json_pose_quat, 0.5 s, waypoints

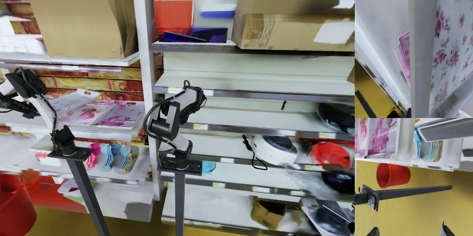R 162 -226 385, 33 71 -63, 13 -69 -71, 56. L 184 600 321, 66 -24 -71, 68 -22 70, 3. Camera -628 -389 855, 85 14 -50, 16 -99 0
{"right": {"position": [0.162, -0.226, 0.385], "rotation": [0.393, -0.902, 0.006, -0.180], "gripper": 0.056}, "left": {"position": [0.184, 0.600, 0.321], "rotation": [0.313, 0.753, 0.539, 0.213], "gripper": 0.003}}

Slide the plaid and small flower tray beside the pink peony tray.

{"right": {"position": [0.161, -0.231, 0.383], "rotation": [0.379, -0.907, 0.003, -0.181], "gripper": 0.057}, "left": {"position": [0.220, 0.677, 0.339], "rotation": [0.319, 0.675, 0.607, 0.274], "gripper": 0.000}}
